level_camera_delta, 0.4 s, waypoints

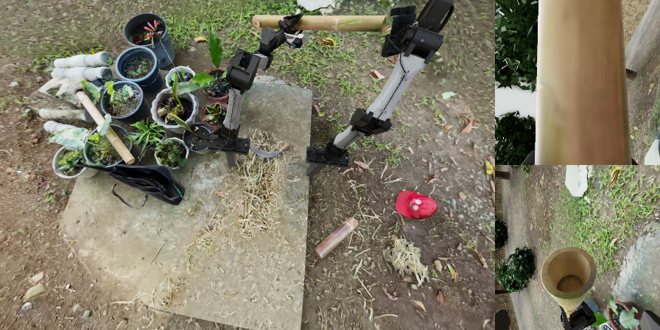R 498 625 679, 1 56 83, 15 82 -55, 94. L 244 785 890, 82 -30 49, 40 91 -11, 55. Camera 1578, 1 96 28, 100 -1 0

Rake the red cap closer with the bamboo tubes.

R500500500500500500501 L497531506491498503459
